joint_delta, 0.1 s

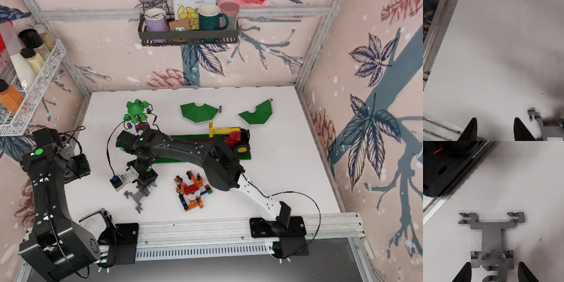R joints 66 141 128 -65 -24 -63, 157 207 89, -29 37 -88, 75 66 3, 46. L joints 27 55 51 -66 1 2, 181 390 162, 31 14 -94, 41 -91 0, 37. Camera -193 -48 893, 55 -3 -83, -4 -100 0

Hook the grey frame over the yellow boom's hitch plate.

R504526505505501500501 L500500500500500500501
